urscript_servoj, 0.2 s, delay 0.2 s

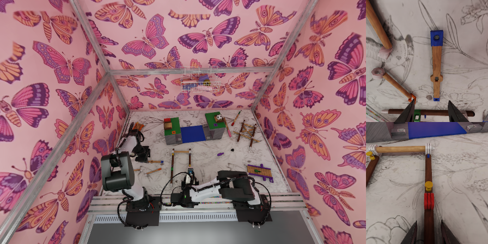R joints 89 121 67 -40 60 94, 150 35 24, 86 -4 -50, -5 -100 0, 29. L joints 10 92 58 -61 12 -73, 246 309 59, -5 -23 -97, 99 -11 -2, 40. Camera -121 73 886, 64 0 -77, -2 -100 -1
servoj([1.5618, 2.1131, 1.1771, -0.6945, 1.0522, 1.6475]) # right
rq_move(173) # right
servoj([0.1668, 1.5988, 1.0107, -1.0698, 0.2153, -1.2767]) # left
rq_move(144) # left

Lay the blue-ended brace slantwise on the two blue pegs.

rq_move(169) # right
servoj([0.1755, 1.6032, 0.9990, -1.0248, 0.2472, -1.3416]) # left
rq_move(140) # left
